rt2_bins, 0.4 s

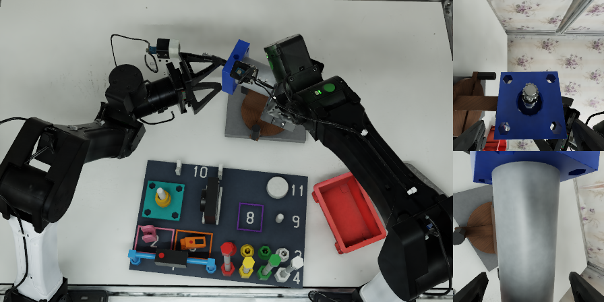R 407 -142 170, 56 3 -83, 78 -36 51, 84. L 443 -3 154, 40 -92 -1, 3 0 100, 90. Camera -23 -23 990, 34 0 -94, 1 -100 1

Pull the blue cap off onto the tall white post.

0 132 128 125 128 128 128 16 128 128 128 128 128 128 0
